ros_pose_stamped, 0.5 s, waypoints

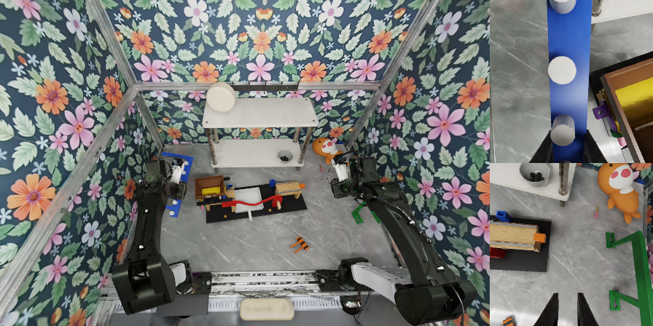R 295 -282 249, 62 2 -78, 19 -98 12, 19. L 318 338 201, 57 -10 -81, -21 -98 -2, 28. Camera -125 84 908, 63 -1 -78, -2 -100 0
right_pose: {position: {x: 0.2948, y: -0.2817, z: 0.2491}, orientation: {x: 0.938, y: 0.108, z: 0.328, w: 0.026}}
right_gripper: {position: 0.0187}
left_pose: {position: {x: 0.3185, y: 0.3382, z: 0.2011}, orientation: {x: 0.947, y: -0.103, z: 0.305, w: 0.021}}
left_gripper: {position: 0.0276}

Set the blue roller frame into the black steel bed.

right_pose: {position: {x: 0.3014, y: -0.2435, z: 0.2364}, orientation: {x: 0.889, y: 0.298, z: 0.334, w: 0.097}}
right_gripper: {position: 0.0183}
left_pose: {position: {x: 0.2277, y: 0.3174, z: 0.2481}, orientation: {x: 0.936, y: 0.036, z: 0.349, w: -0.013}}
left_gripper: {position: 0.0120}
